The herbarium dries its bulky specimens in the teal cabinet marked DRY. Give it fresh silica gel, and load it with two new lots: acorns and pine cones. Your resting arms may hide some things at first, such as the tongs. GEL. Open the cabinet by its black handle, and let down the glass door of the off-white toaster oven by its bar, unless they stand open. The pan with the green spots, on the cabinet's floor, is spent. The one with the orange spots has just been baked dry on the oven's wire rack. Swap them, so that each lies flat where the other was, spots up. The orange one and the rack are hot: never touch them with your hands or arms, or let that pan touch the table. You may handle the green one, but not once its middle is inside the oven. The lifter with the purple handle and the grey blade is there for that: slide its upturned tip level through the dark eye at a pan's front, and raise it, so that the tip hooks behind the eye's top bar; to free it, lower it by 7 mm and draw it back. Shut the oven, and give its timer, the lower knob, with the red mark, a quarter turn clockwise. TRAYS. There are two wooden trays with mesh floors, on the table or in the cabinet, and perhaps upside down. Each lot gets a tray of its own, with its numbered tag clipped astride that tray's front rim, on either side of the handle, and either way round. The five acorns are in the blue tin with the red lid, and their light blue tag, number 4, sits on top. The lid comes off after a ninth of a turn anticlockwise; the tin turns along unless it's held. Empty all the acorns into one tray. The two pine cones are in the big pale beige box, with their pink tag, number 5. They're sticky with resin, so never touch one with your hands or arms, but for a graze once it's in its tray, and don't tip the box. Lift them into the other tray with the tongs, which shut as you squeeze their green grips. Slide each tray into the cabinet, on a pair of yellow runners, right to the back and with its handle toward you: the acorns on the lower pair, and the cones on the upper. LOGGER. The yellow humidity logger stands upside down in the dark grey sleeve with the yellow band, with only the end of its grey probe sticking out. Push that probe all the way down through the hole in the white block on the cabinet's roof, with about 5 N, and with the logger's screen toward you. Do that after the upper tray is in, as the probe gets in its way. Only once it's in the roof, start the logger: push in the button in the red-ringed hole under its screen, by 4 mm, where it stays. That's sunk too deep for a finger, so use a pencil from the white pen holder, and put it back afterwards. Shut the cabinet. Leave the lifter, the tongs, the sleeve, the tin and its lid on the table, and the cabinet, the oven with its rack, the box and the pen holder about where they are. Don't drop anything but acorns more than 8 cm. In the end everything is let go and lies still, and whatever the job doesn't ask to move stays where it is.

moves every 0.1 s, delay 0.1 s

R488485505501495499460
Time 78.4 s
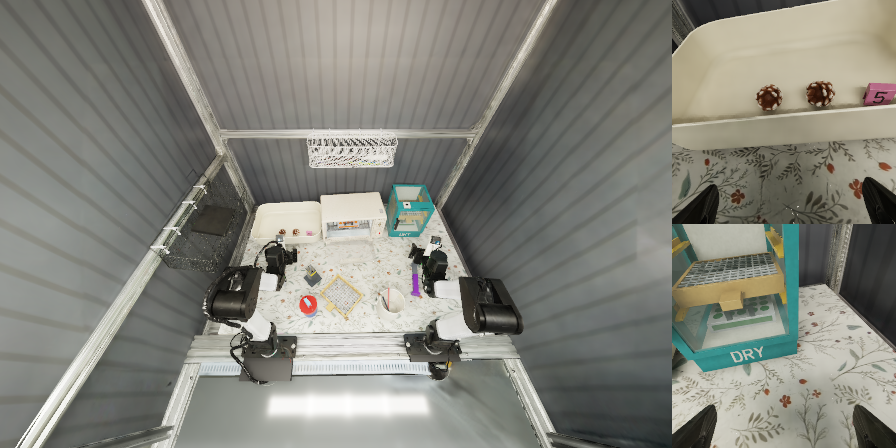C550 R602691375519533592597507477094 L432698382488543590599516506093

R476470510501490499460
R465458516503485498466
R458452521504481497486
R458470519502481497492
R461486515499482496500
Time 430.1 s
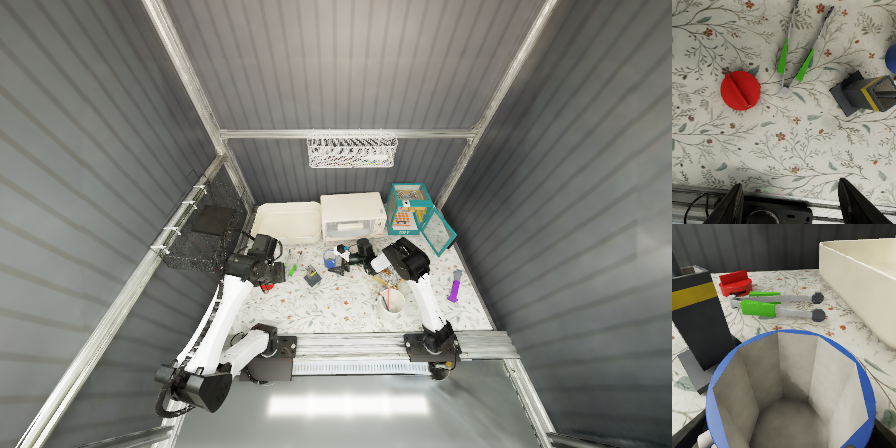C550 R492710369403525503504504600092 L439668330495594533599500513061

R544433502503503500492
R539433494502504499484
R538443485499505497484
R540468481495505495484
R543486482494505494484
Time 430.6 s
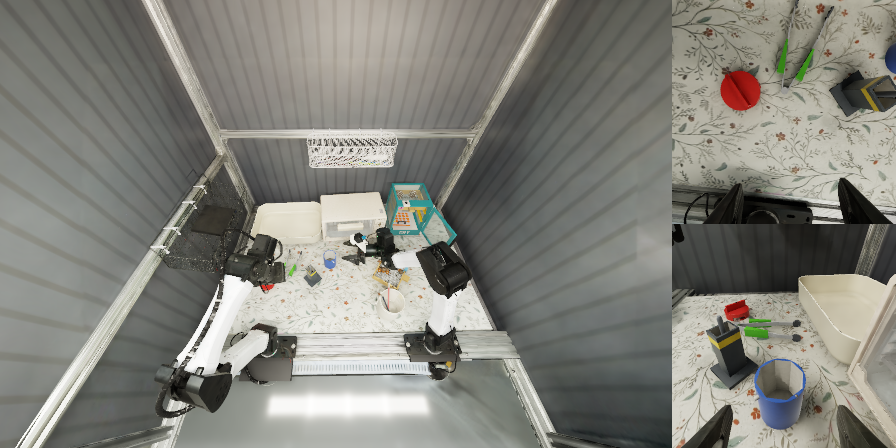C550 R509684369404523513513499599069 L439668330495594533599500513061

R545499484494506494484
R532504487494503496484
R531503486496502497490
R533501485497502497500
R541501481498503497500
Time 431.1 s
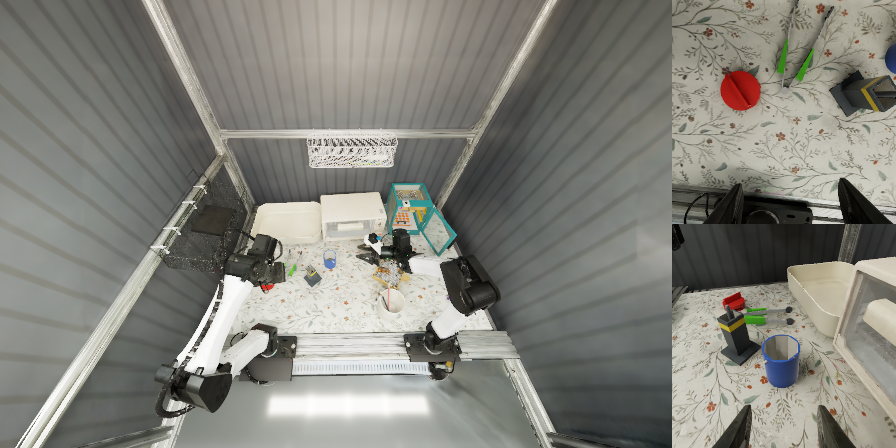C550 R524682365407529521523503597045 L439668330495594533599500513061

R531498486
R530499485499501498500
R532502483498501498500
R540502479497503498500
R530500483
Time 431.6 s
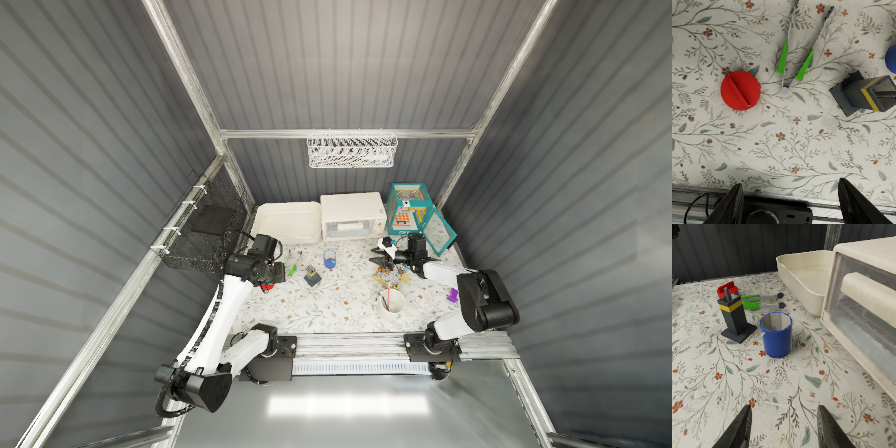C550 R539682361410533528531502595045 L439668330495594533599500513061

R528501481497500499500
R530503479497500499500
R539503477496502499500
R529501479497501500500
R526501477496499500500
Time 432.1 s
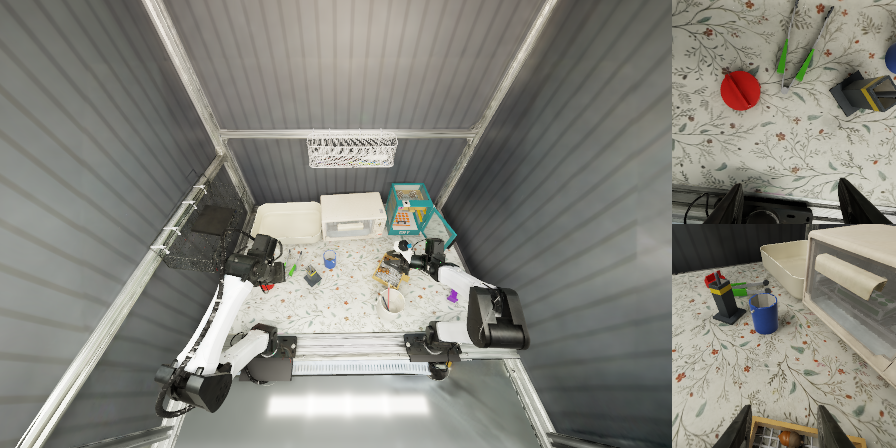C550 R555682358414536537540501592045 L439668330495594533599500513061

R528501476496499500500
R536499477497501500500
R526494481
R522498479499499502500
R523504478498500502500
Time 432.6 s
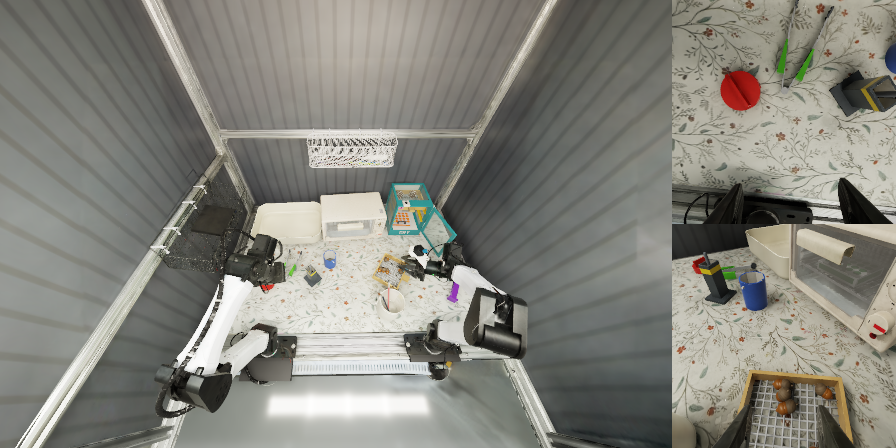C550 R569684353419541541545500589045 L439668330495594533599500513061

R532509479497503502500
R522504483498501503500
R515510485499500503500
R511518486500500502500
R514526487499502502500
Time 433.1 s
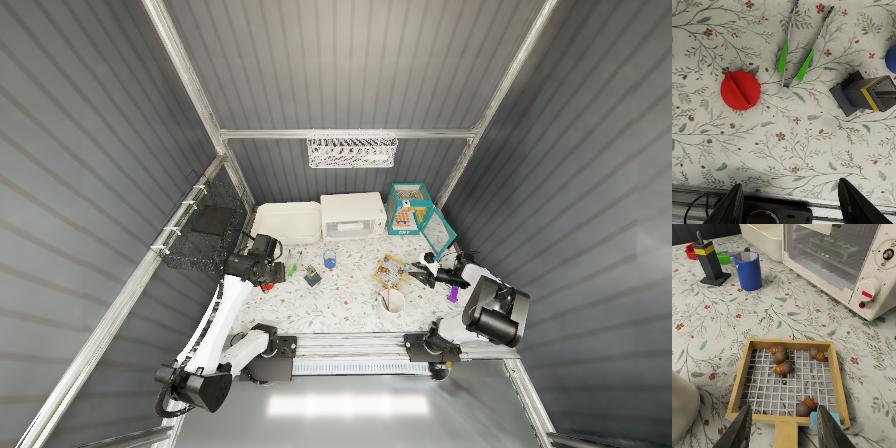C550 R581690348422543545550500587045 L439668330495594533599500513061

R511522488498502502500
R506521491
R504518493500500501500
R503520493
R503517493498501502500
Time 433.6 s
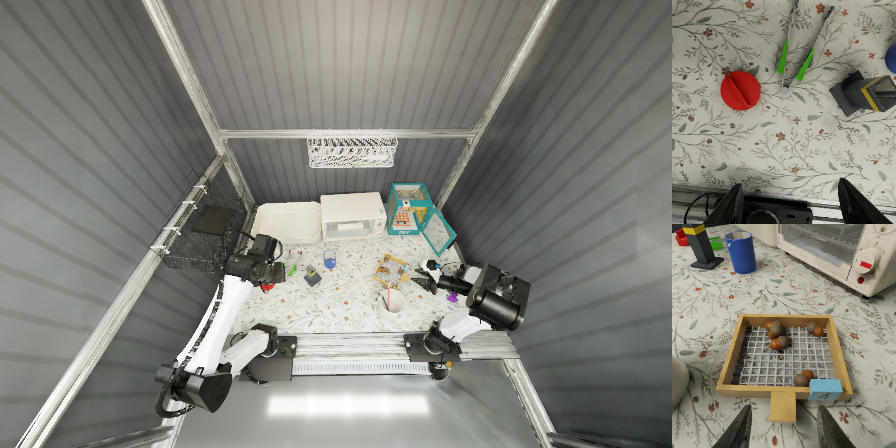C550 R585700346423543547552501585045 L439668330495594533599500513061

R502514495
R501511495498501501500
R501509495
R500509494498502502500
R500509494497502503500
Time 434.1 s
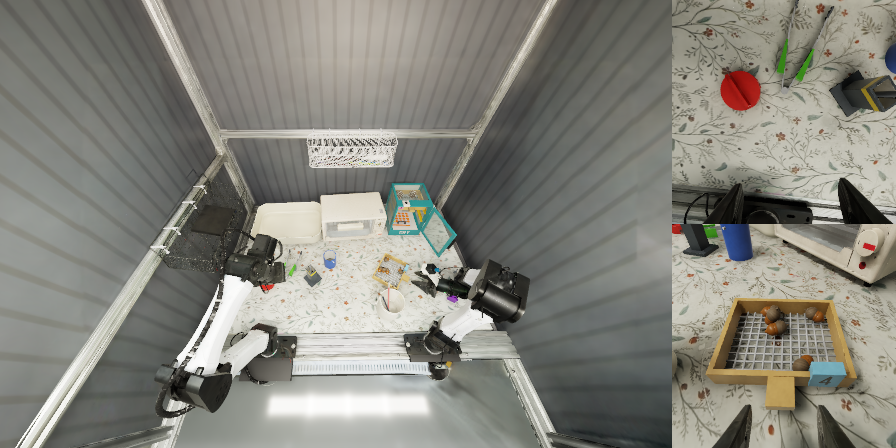C550 R587704346424544548553498585045 L439668330495594533599500513061

R500509494497501503500
R500506495496501504500
R499503495497501504500
R498500495497500503500
R497499495497500503500
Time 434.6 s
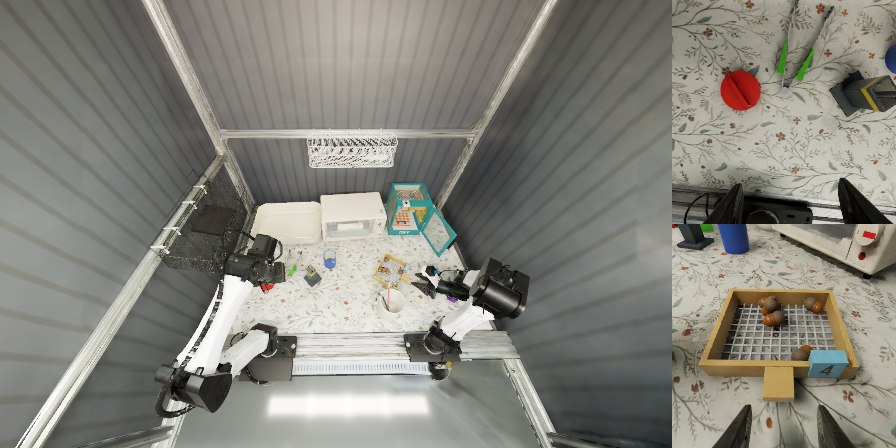C550 R588707346425544549554498584045 L439668330495594533599500513061

R497499495496500504500
R497499495496500504500
R497499495496500504500
R497498496497501503500
R498498498
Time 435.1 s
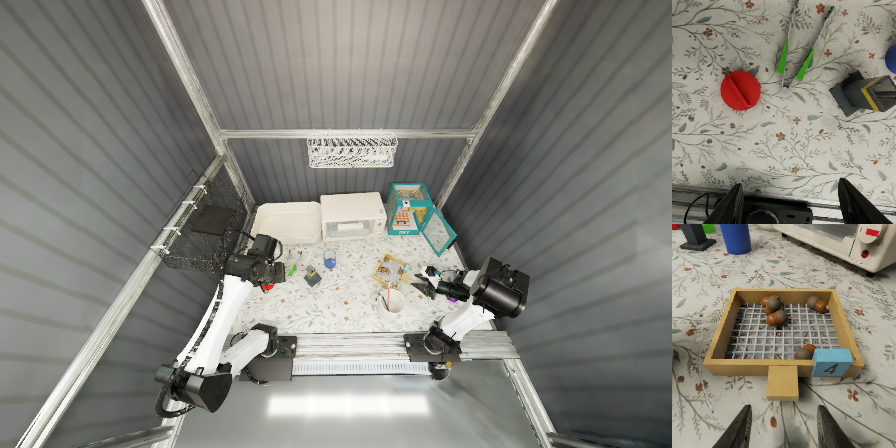C550 R587707345424544548554501584045 L439668330495594533599500513061

R499498499
R499498500
R500498500
hold
hold
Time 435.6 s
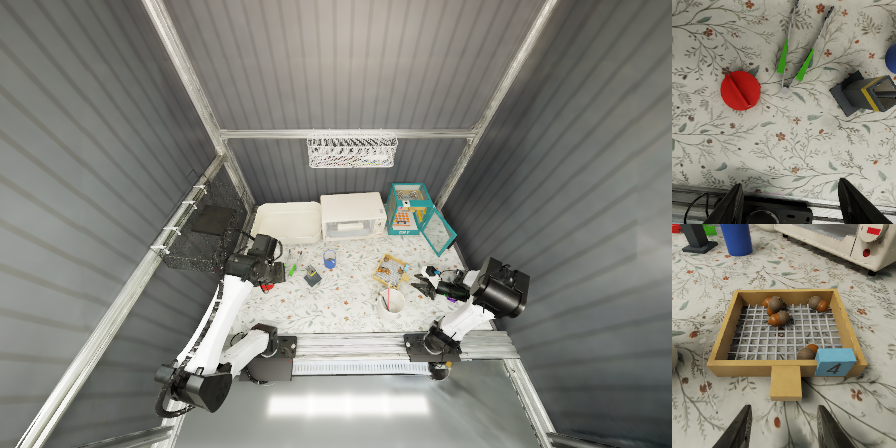C550 R587707344424544548554502584045 L439668330495594533599500513061

hold
R494504504
R490509506
R488511509
R493507511503500500500
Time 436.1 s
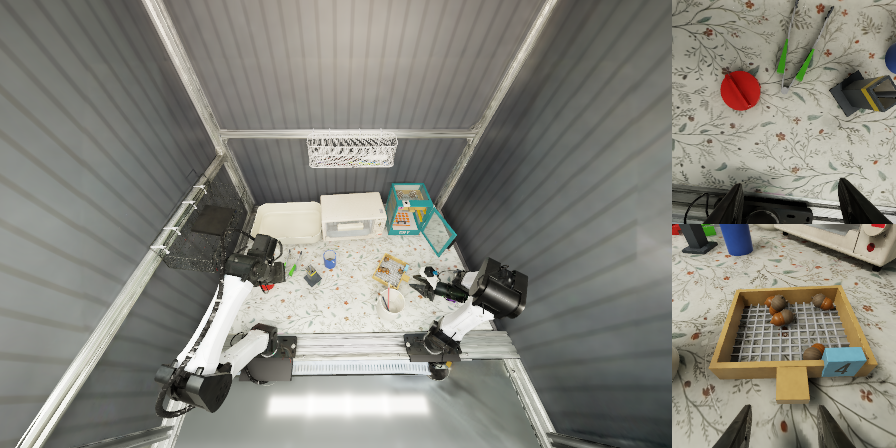C550 R584709344424545547554505584045 L439668330495594533599500513061

R497506513504500499500
R497505512504500500500
R494506510503500500500
R494506508
R495506508
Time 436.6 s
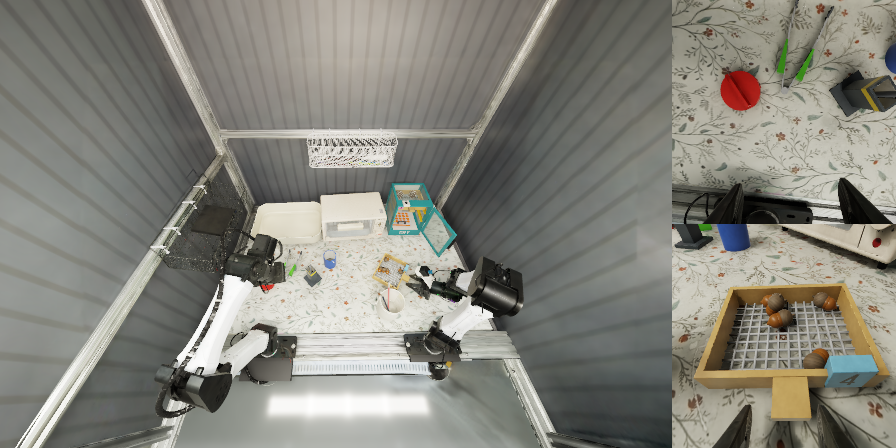C550 R582711346424545548555504584045 L439668330495594533599500513061

R496506509503500500500
R495507508
R496506507
R498504506
R499502505
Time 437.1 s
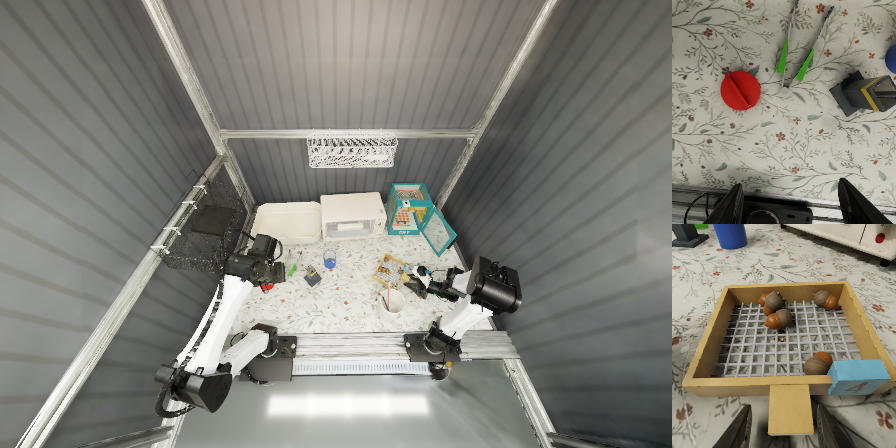C550 R581713347425545548556503583045 L439668330495594533599500513061

R498501504
R498502503
R498502502
R498501502
R499499502
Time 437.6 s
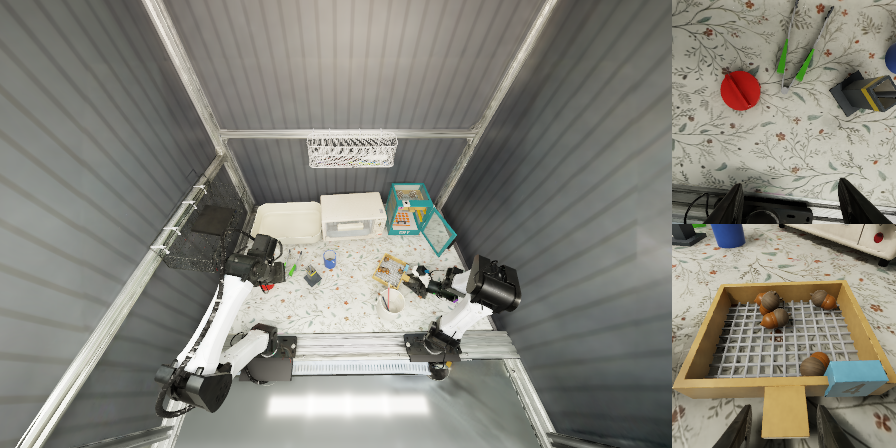C550 R581714348425545549555503583045 L439668330495594533599500513061

R499499501
hold
hold
hold
R500500500500500500460
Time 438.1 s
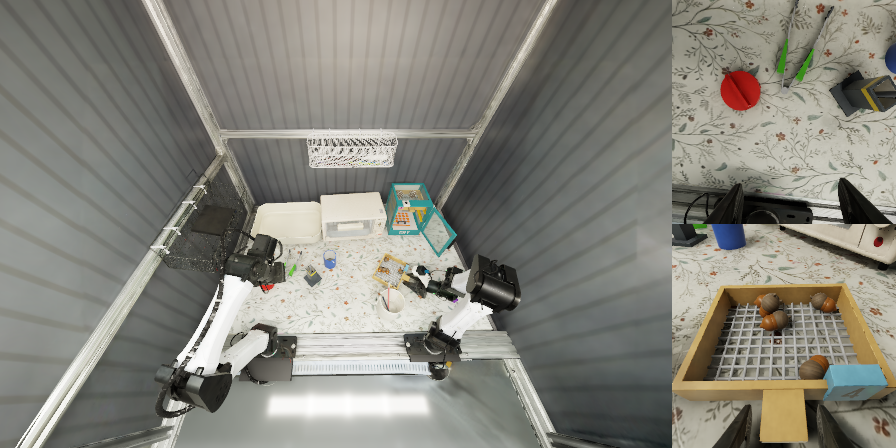C550 R581714348425544549555501584045 L439668330495594533599500513061

R500500500500500500460
R500500500500500500476
R500500500500500500475
R500500500500500500475
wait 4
R501479502500504500490
R502458503500508500490
R505452507500515500490
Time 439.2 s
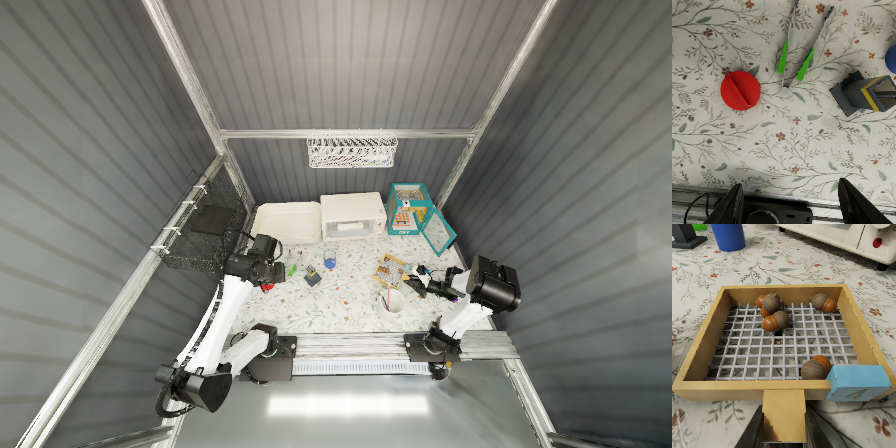C550 R581711348425543550556502583026 L439668330495594533599500513061

R508459511499521501490
R508478510495525503490
R511485515495528503490
R516483521498530501490
R520478525501532499490
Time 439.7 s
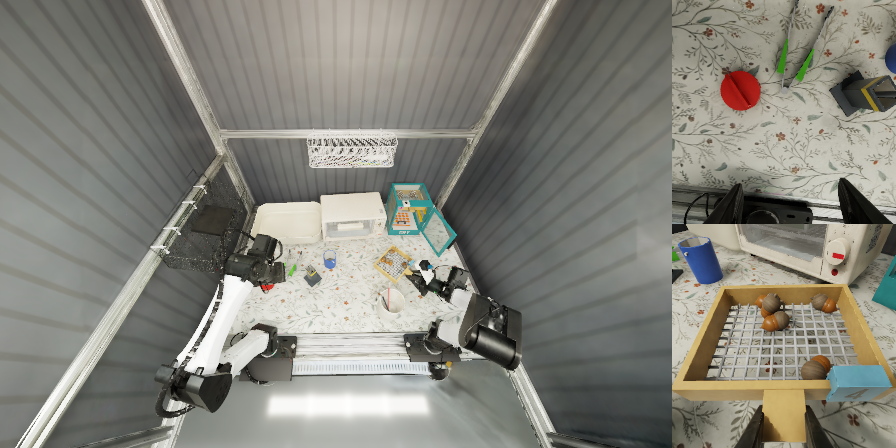C550 R580699348439544566575505566026 L439668330495594533599500513061

R522476526502533499490
R524475526503534499490
R525475525504535499490
R526475525504536498490
R528473524505537498490
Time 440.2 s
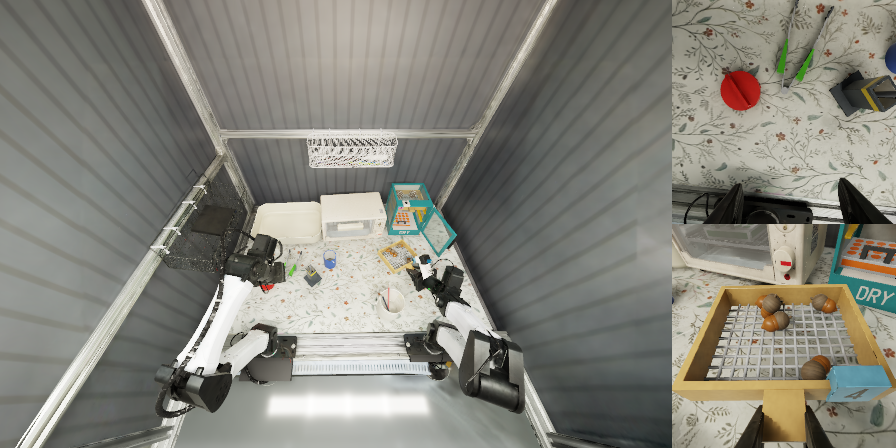C550 R582695352462547579591506541026 L439668330495594533599500513061

R530472523506538498490
R532470525506539498490
R532466528507540498490
R531464533509534498490
R530463535511529498490
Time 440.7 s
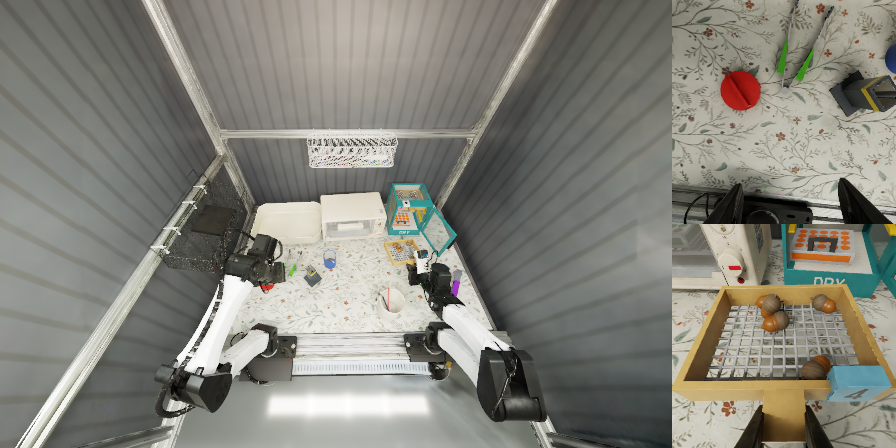C550 R583694356489554584599504511026 L439668330495594533599500513061

R528465533513523498490
R522462528515518498490
R515459527517512499490
R512458527517510499490
R511460528516508499490
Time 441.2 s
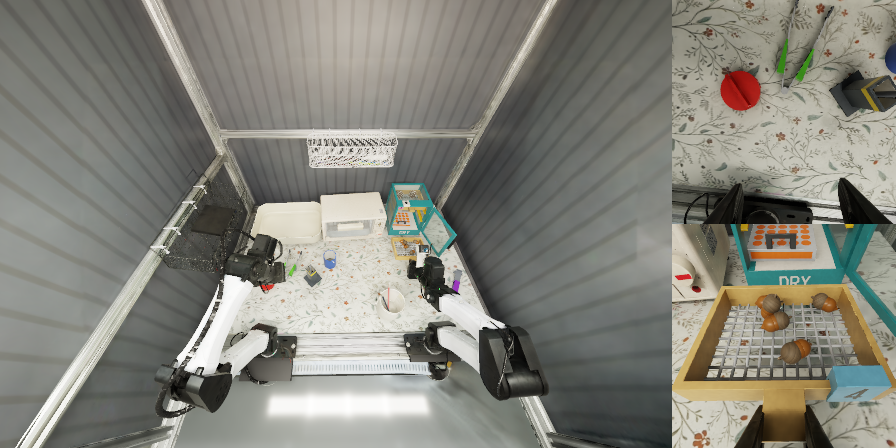C550 R587695360502556583600502497026 L439668330495594533599500513061

R510461528516507499490
R509461527516507499490
R509461527516507499490
R510460525516507499490
R510460522516507499490
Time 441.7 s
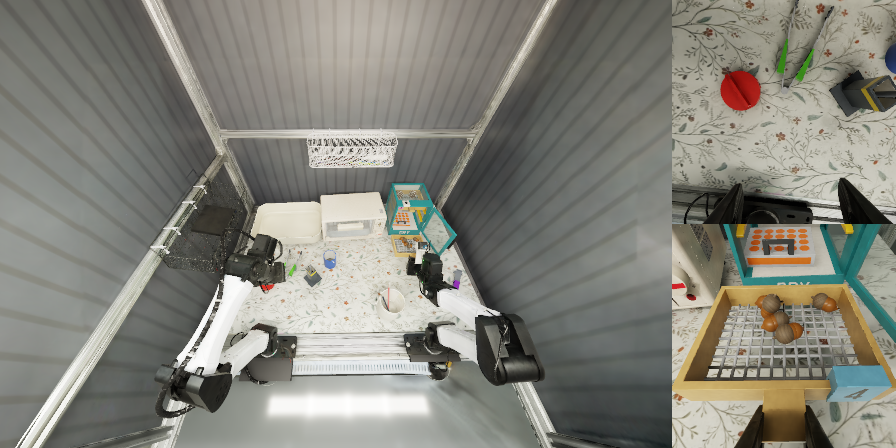C550 R588695364503556583600502496026 L439668330495594533599500513061

R510461519516507499490
R510462518515507499490
R510463518515507499490
R510463518515506499490
R508466516514506499490
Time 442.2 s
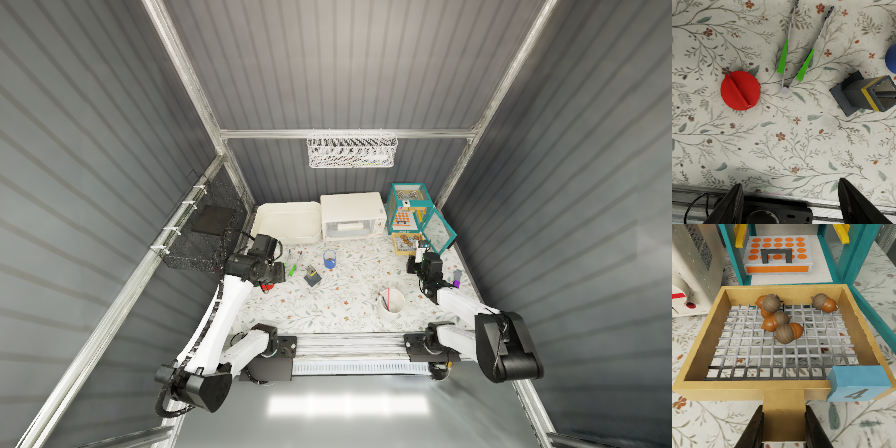C550 R588693365504553584600502494026 L439668330495594533599500513061

R506474511511504500490
R505483506507503500490
R502490503504501500490
R501495501
hold
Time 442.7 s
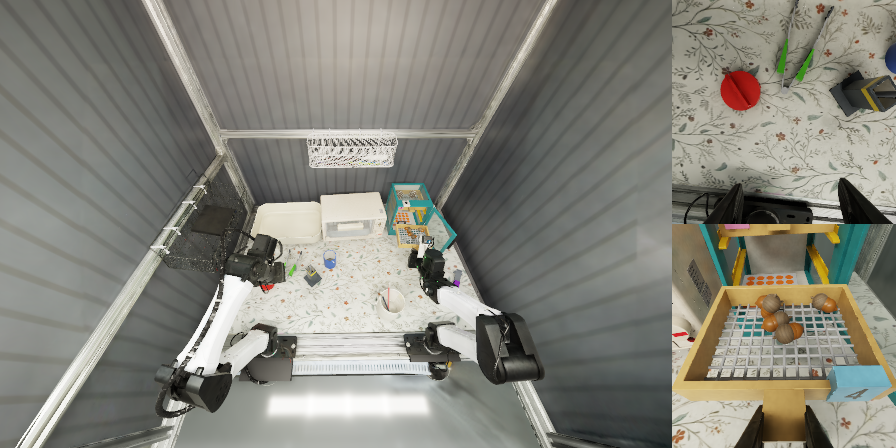C550 R590686369508544589599502490026 L439668330495594533599500513061

hold
hold
hold
hold
hold
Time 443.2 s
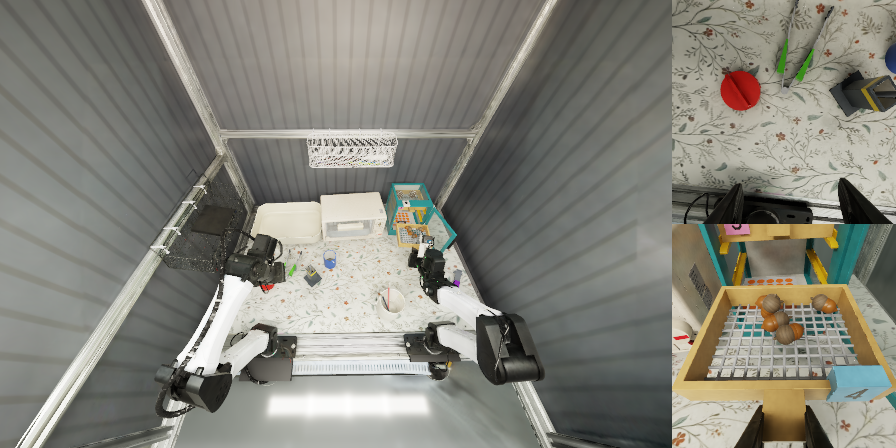C550 R590685369508544590599502490026 L439668330495594533599500513061

R499502499
hold
hold
R499502500
R499502500
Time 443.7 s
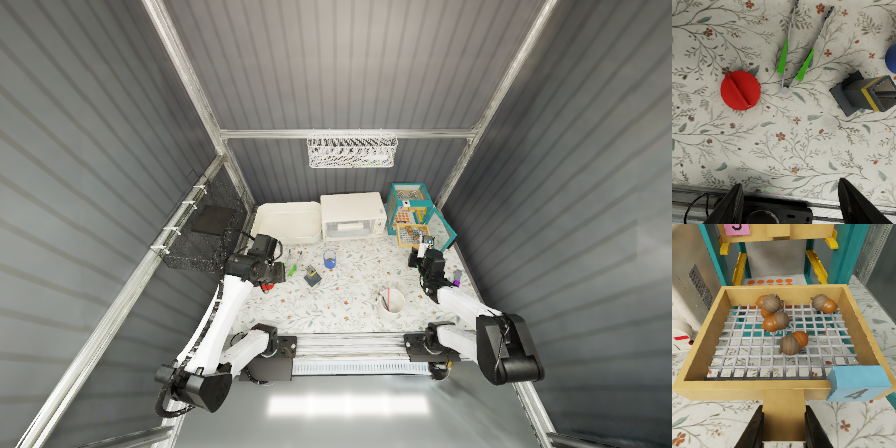C550 R590685369508543590599502490026 L439668330495594533599500513061

R499502500
R499502505
R499502510
R499501514
R498500515
R498498515
R499497515
